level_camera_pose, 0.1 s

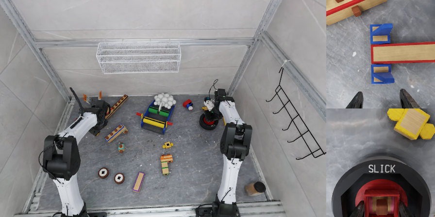R 310 864 591, -6 97 24, 96 -1 28, 39. L -367 840 494, -39 89 23, 50 0 86, 45. Camera 912, 2 79 61, 100 -2 0
R578716398494597524596499528039 L408710373461589523550500586045

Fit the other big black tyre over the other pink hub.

R578717398494597523596499528053 L408710373461589523550500586046
